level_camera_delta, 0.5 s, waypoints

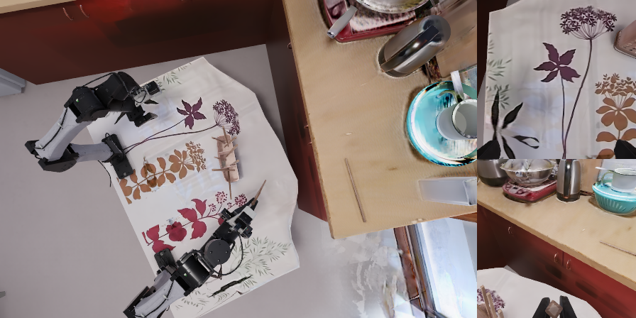R 44 824 -68, 64 28 72, 75 -1 -67, 9. L -311 977 260, 41 89 19, 44 -1 -90, 92. Camera 1285, 0 100 7, 100 0 0

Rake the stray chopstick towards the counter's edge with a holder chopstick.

R564486471513505484491 L500500500
